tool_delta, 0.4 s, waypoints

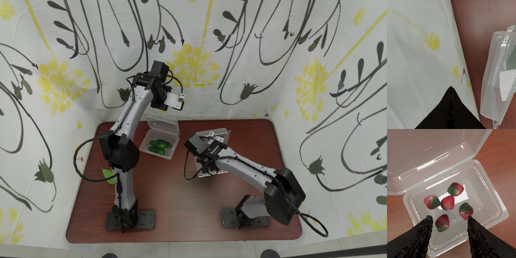R 70 849 408, 15 87 47, 95 1 -32, 45. L -131 738 627, 13 90 41, -28 43 -86, 0. Camera 969, -1 84 55, 100 1 0

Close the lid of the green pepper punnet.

R496505499510499478501 L501528547495501500500
